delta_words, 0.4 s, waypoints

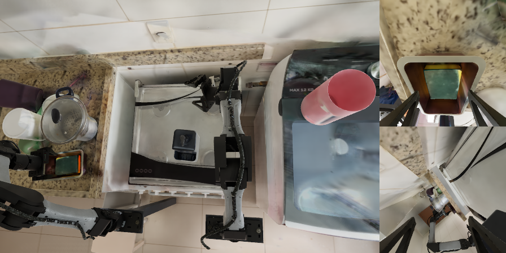R -134 840 342, -88 39 25, 19 80 -57, 92. L -737 872 65, 8 100 -1, -11 2 99, 87. Camera 937, -16 96 23, 99 16 0

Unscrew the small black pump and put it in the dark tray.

R tipaway 0 open 1 L right 2 near 4 tipnear 1 tipright 1 open 1
